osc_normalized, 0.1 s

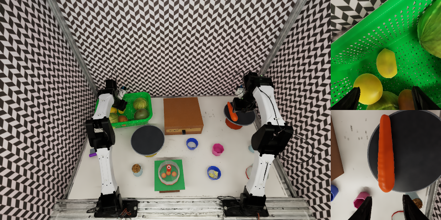R 444 -344 197, 17 1 -98, -1 -100 -1, 44. L 579 378 108, 46 7 -88, -33 -91 -25, 74. Camera -111 55 892, 63 1 -77, 0 -100 -2

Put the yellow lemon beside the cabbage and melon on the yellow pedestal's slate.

[0.000, 0.000, 0.000, 0.000, 0.000, 0.000, 0.06, 0.007, 0.000, -0.018, 0.000, 0.000, 0.000, -0.59]
